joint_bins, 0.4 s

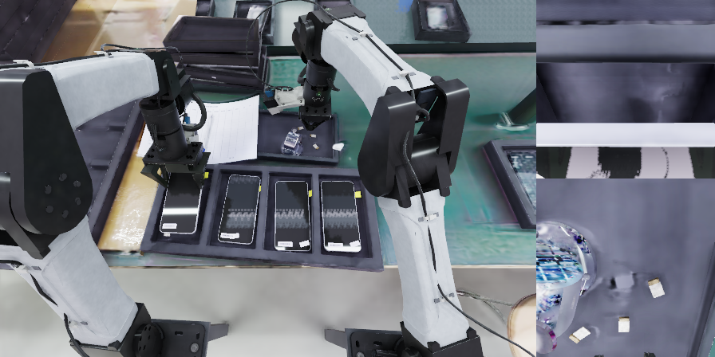R joints 18 146 140 -80 0 -70, 479 -72 61, 5 1 -100, 100 -4 5, 24. L joints -3 115 85 -77 1 -3, 301 209 63, -30 0 -95, 0 -100 0, 76. Camera 50 2 551, 48 4 -88, 4 -100 -3

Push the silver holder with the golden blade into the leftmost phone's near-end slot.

128 128 128 128 128 128 66 128 136 129 129 128 128 165
